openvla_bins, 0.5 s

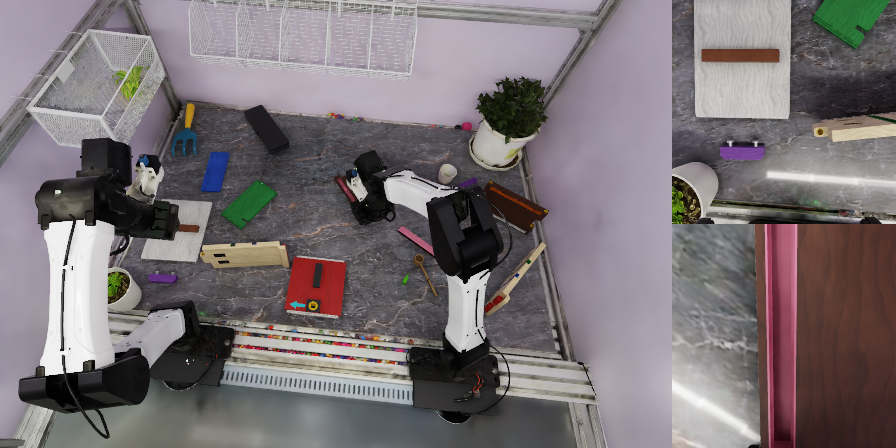R 82 -20 1021, -15 29 95, 87 -41 26, 17. L -352 0 720, -6 14 99, 100 9 5, 61. Camera 888, 2 -50 -87

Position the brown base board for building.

129 128 128 127 129 128 0 128 128 128 128 128 128 172
